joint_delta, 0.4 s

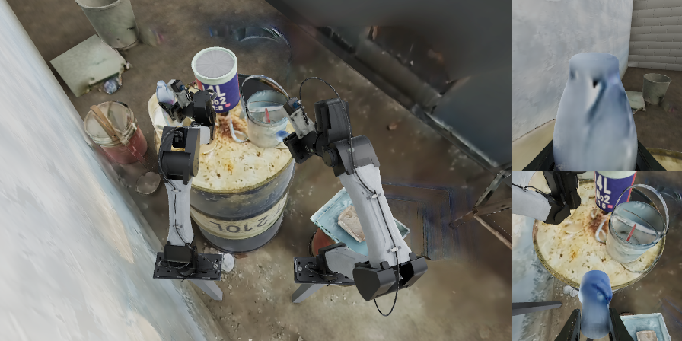R joints 19 68 83 -60 -16 -15, 278 -77 1189, 56 48 -68, 65 -76 -1, 25. L joints -3 132 80 50 -65 0, 549 341 1027, 47 88 -1, 88 -47 -2, 61. Camera -181 -3 1861, 47 2 -88, 3 -100 0

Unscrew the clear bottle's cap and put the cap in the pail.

R500500500500500500475 L500500499502500500514
